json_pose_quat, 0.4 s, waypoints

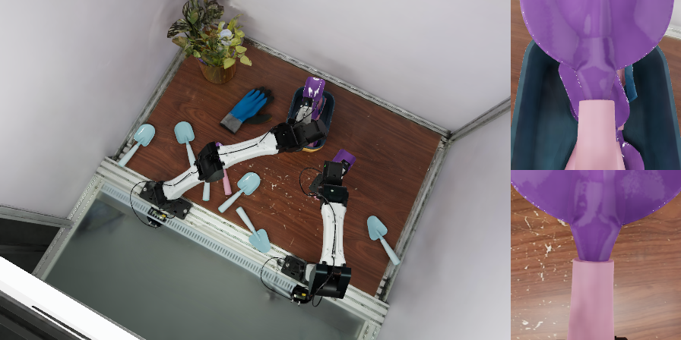R 295 -207 151, 27 3 -96, -15 -99 -7, 23. L 484 -40 181, 74 6 -67, 19 -97 12, 22. Camera -36 -100 1482, 20 10 -97, 46 -89 0
{"right": {"position": [0.295, -0.207, 0.151], "rotation": [0.026, -0.987, 0.082, -0.133], "gripper": 0.023}, "left": {"position": [0.484, -0.040, 0.181], "rotation": [0.017, 0.908, 0.114, 0.404], "gripper": 0.022}}

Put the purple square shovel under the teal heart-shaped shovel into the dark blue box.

{"right": {"position": [0.348, -0.226, 0.155], "rotation": [0.074, -0.981, -0.040, -0.175], "gripper": 0.017}, "left": {"position": [0.484, -0.039, 0.182], "gripper": 0.015}}
